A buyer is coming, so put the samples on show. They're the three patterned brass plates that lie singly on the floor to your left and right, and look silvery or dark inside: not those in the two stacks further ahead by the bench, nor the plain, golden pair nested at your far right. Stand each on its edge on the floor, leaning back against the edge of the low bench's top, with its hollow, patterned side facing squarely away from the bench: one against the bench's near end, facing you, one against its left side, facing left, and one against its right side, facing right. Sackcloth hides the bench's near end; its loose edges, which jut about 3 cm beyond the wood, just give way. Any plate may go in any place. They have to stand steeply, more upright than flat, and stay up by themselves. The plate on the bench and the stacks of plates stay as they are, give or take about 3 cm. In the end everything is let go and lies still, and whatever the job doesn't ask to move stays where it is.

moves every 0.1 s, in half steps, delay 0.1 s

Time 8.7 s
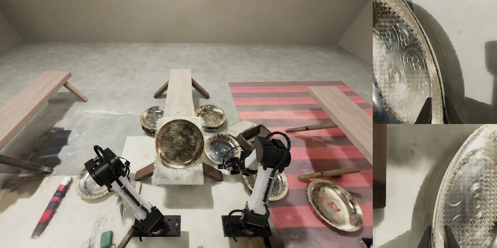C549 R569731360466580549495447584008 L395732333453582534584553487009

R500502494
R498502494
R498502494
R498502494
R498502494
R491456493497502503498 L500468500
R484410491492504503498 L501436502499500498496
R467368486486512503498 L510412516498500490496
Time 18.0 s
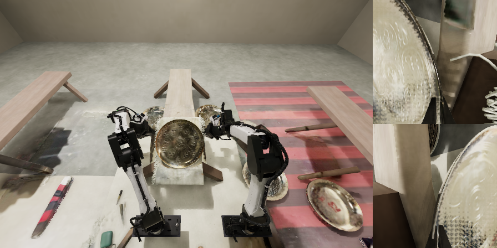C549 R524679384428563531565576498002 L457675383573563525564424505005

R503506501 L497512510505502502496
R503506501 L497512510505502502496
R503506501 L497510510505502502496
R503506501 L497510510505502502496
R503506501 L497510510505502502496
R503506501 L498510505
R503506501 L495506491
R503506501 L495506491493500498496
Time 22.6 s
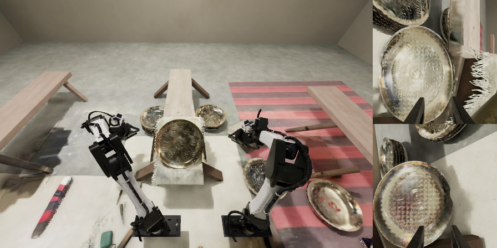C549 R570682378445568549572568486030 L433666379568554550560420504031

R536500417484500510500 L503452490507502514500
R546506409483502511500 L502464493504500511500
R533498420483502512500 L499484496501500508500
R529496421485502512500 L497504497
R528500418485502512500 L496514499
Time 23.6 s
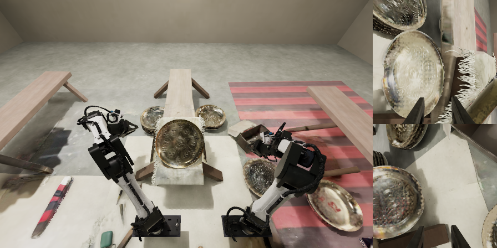C549 R596689365456572554574563476030 L433659378564556552566425501031

R519512419482504515500 L501508502
R513516419481502518500 L501508502
R512524415479502518500 L500508500
R523532406477506519500 L500508500
R512530415478506521500 L500508500
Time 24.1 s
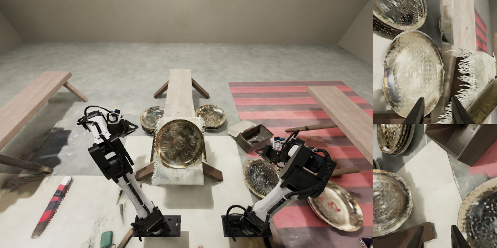C549 R609692358463573557574561472030 L433659378564556552566425501031

R507530414480504520500 L501506502
R507528414480504520500 L501506502
R517534407480508520500 L499504503
R503528416478506523500 L498504501
R500524419480504522500 L499504503
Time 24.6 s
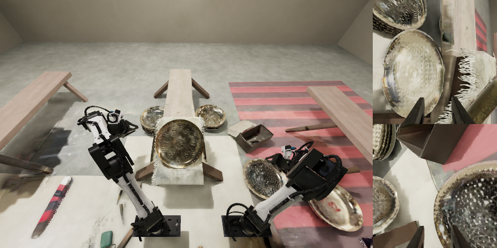C549 R622697348469575559573558464030 L433659378564556552565424501031

R503522420482504521500 L499504503
R515524414484508521500 L501504502
R508516427486506520500
R507512431488506519500
R510510433490506519500
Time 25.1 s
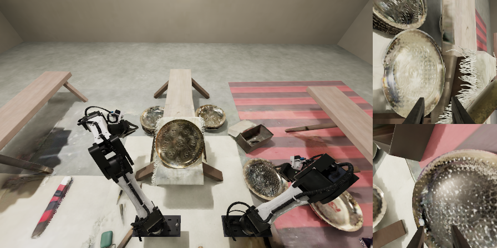C549 R632703338475577558571555457030 L433659378564556552565424501031

R521514424490508519500
R508512433490506521500
R504512435490506521500
R501512434492504520500
R510514428492508520500
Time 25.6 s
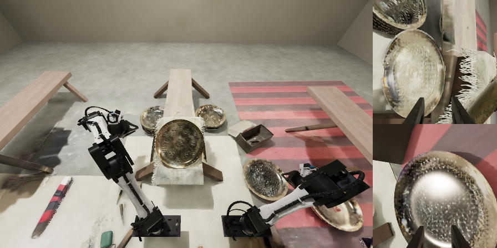C549 R643708329482579559570552452030 L433660378564556552565424501031

R502510435493506522500
R495506444493504522500
R485504454496502523500
R482502456496502523500
R477502455496504525500
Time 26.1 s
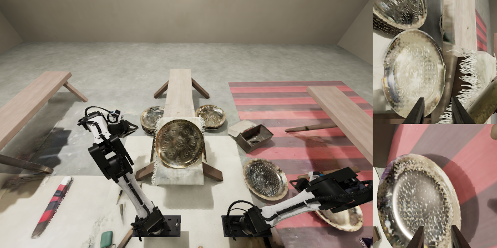C549 R653711320488580559569549447030 L433660378564556552565424501031

R473500461496502525500
R469498467496502525500
R466498472497500527500
R466498472497500527500
R467498474499502526500
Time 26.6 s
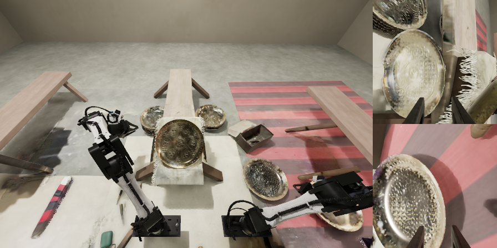C549 R656713316491580559568548445030 L433660378564556552565424501031

R464496471497502527500
R460494476497500527500
R458494479497500527500
R453494483499500528500
R454494485499500528500
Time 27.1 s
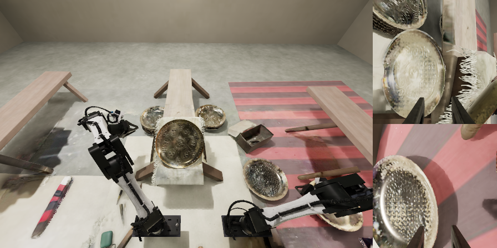C549 R658714314493581559568547444030 L433660378564556552565424501031

R454494485499500528500
R452492485499498528500
R450492486499500528500
R450492491499500528500
R449494495499500528500
R454494497500500523500
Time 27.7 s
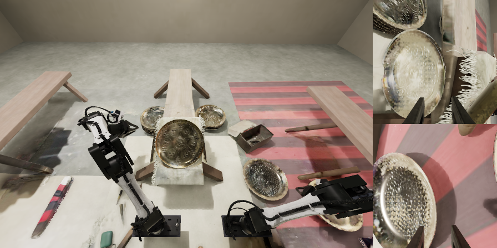C549 R658714312491581558567548444030 L433660378564556552565424501031

R461494499499500522500
R468496501500500517500
R477496500500500513500
R485498501501500508500
R492498501
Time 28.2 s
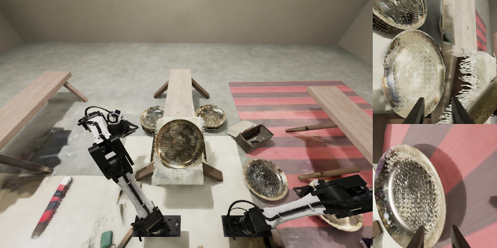C549 R653713312484580558563554444030 L433660378564556552565424501031

hold
hold
hold
hold
R496530506499500498505
R491558510499500498505
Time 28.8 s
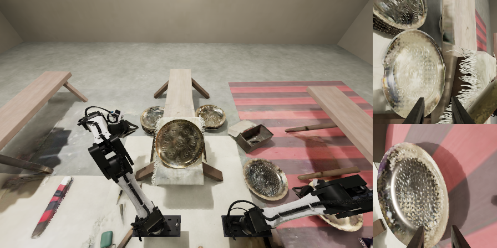C549 R652713312482579558562555444031 L433660378564556552565424501031

R487576511
R488564509
R491550516
R495538521500500494500
R491538522
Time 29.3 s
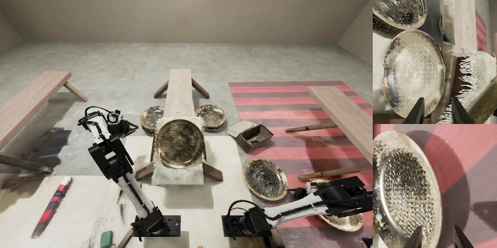C549 R650723313481579558561556444035 L433660378564556552565424501031

R486538520
R486532516
R490528514
R492524513
R491524512
